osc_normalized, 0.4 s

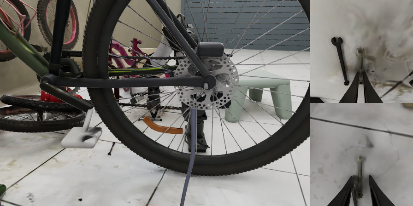R 87 -608 15, 42 -4 -91, -10 -99 -1, 34. L 178 63 13, 0 1 -100, 2 -100 -1, 8. Camera 118 1237 470, 4 -95 -32, -100 -5 0

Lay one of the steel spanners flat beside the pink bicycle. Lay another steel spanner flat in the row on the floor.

[-0.014, -0.005, 0.012, 0.007, 0.005, 0.001, 0.26, 0.012, -0.022, 0.051, -0.019, -0.015, 0.004, 0.53]
